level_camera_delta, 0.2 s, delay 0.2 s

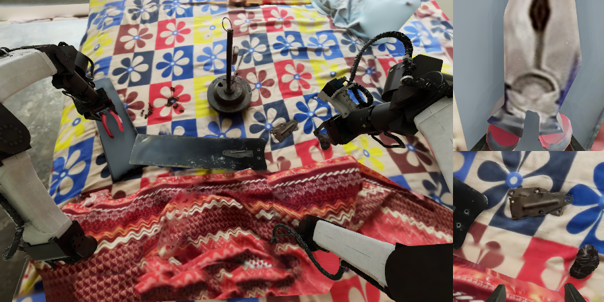R 289 415 240, -23 91 35, 85 1 53, 48. L -443 553 368, 1 100 -2, 82 0 57, 54. Camera 577, 2 93 37, 100 -2 0

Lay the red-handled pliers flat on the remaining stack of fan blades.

R500500500500500500501 L500500501500500500513
